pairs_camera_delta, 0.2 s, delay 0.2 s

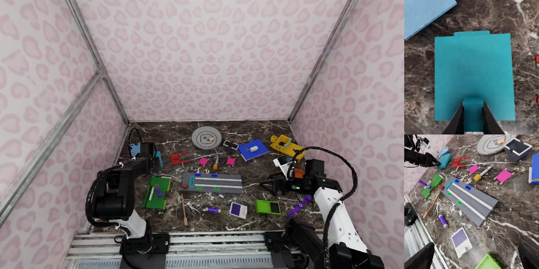R 286 203 765, -72 5 69, 68 -14 72, 95. L -274 170 958, -14 20 97, 96 -21 18, 22. Camera 874, 0 -66 -75

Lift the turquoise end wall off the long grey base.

R: rotation rx=-0.1 ry=+0.0 rz=+0.1 | L: position x=+4 y=+6 z=+6 rotation rx=-0.3 ry=+0.3 rz=+0.1 grip=-22
